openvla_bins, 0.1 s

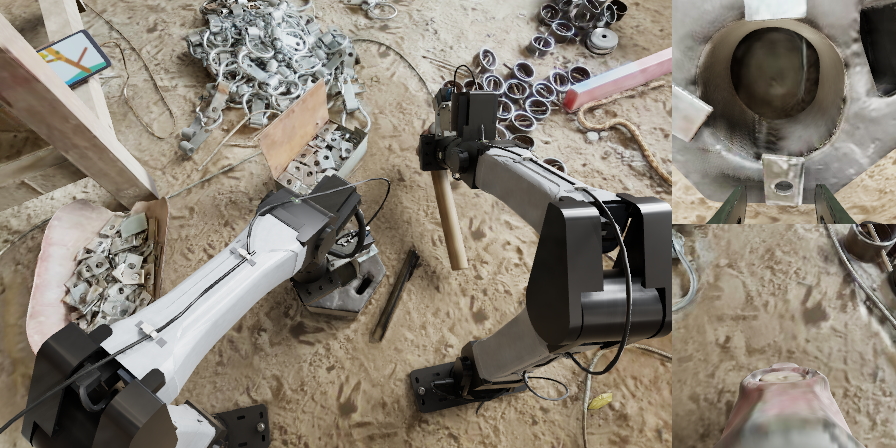R 203 -159 739, -7 -28 96, 99 -10 5, 43. L -44 101 619, -1 42 91, 50 79 -36, 46. Camera 682, 0 -41 -91

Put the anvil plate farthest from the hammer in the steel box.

128 129 130 127 128 129 0 128 128 129 128 128 128 129
